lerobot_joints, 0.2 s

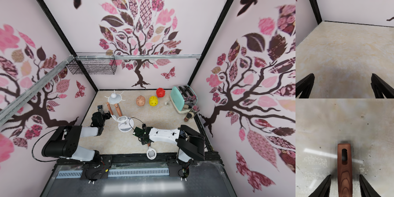R joints 65 94 51 -41 9 49, 143 -63 18, 17 2 -98, 26 -96 3, 48. L joints -1 91 21 48 -9 -3, 387 335 84, 91 17 -37, 18 -98 -2, 95. Camera -58 -59 799, 64 -2 -77, -2 -100 0
{"right_j1.pos": 64.9, "right_j2.pos": 94.0, "right_j3.pos": 51.0, "right_j4.pos": -41.0, "right_j5.pos": 8.5, "right_j6.pos": 48.9, "right_grip.pos": 51, "left_j1.pos": -1.3, "left_j2.pos": 91.1, "left_j3.pos": 20.8, "left_j4.pos": 48.4, "left_j5.pos": -9.4, "left_j6.pos": -3.5, "left_grip.pos": 100}

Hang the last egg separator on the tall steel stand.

{"right_j1.pos": 64.7, "right_j2.pos": 94.4, "right_j3.pos": 50.8, "right_j4.pos": -39.9, "right_j5.pos": 8.4, "right_j6.pos": 48.0, "right_grip.pos": 51, "left_j1.pos": -1.3, "left_j2.pos": 91.1, "left_j3.pos": 20.8, "left_j4.pos": 48.4, "left_j5.pos": -9.4, "left_j6.pos": -3.5, "left_grip.pos": 100}
